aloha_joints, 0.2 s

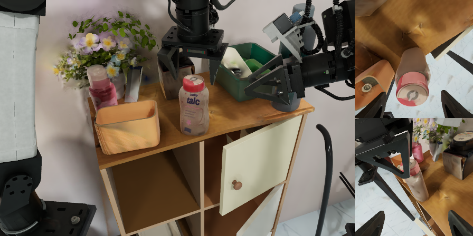R joints 18 87 34 14 -61 -21, 262 -71 135, 9 95 -31, 95 -17 -24, 86. L joints -46 110 99 -76 -4 -34, 265 46 150, 8 0 -100, -21 -98 -2, 73. Camera -243 2 428, 79 13 -60, 12 -99 -6
[-0.808, 1.921, 1.727, -1.329, -0.062, -0.593, 0.78, 0.310, 1.524, 0.597, 0.236, -1.060, -0.364, 0.91]

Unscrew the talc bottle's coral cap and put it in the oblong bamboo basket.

[-0.802, 1.906, 1.690, -1.291, -0.057, -0.572, 0.78, 0.310, 1.524, 0.597, 0.236, -1.060, -0.364, 0.92]
